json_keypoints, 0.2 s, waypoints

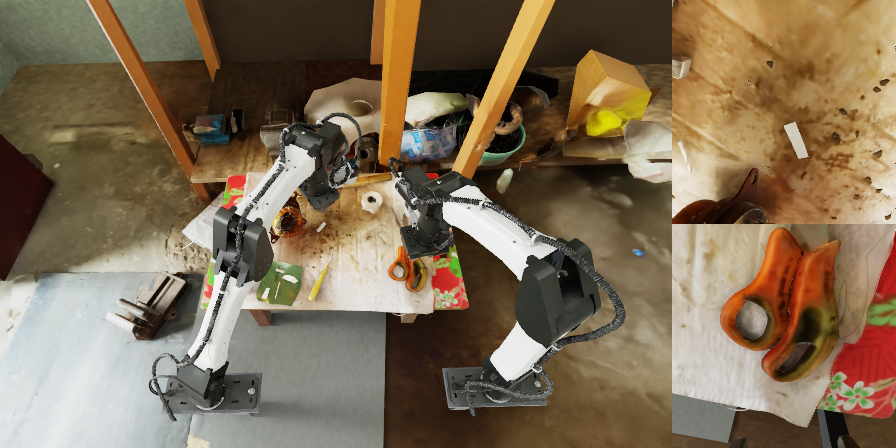R 271 -165 123, -1 0 -100, 18 -98 0, 40. L 428 66 107, 7 -4 -100, -84 -54 -4, 25. Camera -114 24 916, 51 0 -86, -2 -100 -2
{"right": {"points": [272.5, -165.7, 243.0, 265.9, -135.7, 123.1, 276.6, -194.9, 122.8]}, "left": {"points": [419.0, 71.1, 226.7, 408.8, 54.1, 106.2, 447.1, 78.7, 108.1]}}

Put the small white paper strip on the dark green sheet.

{"right": {"points": [272.6, -165.6, 243.1, 266.2, -135.5, 123.3, 276.9, -194.9, 122.9]}, "left": {"points": [424.8, 65.3, 192.4, 406.7, 53.1, 72.2, 445.5, 77.5, 72.6]}}
